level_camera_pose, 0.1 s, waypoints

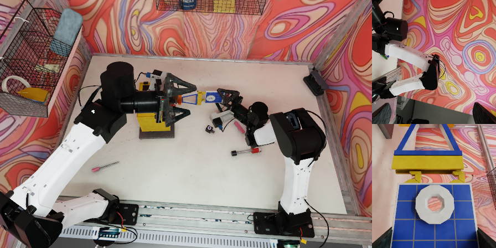R 131 745 534, -72 -1 69, 0 -100 -1, 78. L 6 491 339, 97 18 15, 15 -97 18, 91. Camera 853, 0 88 48, 100 0 0
R533686384428499569500400499078 L502623335597518515515403518091

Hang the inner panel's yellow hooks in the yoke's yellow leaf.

R532686383428499569501400499036 L502623335597519516516403518091
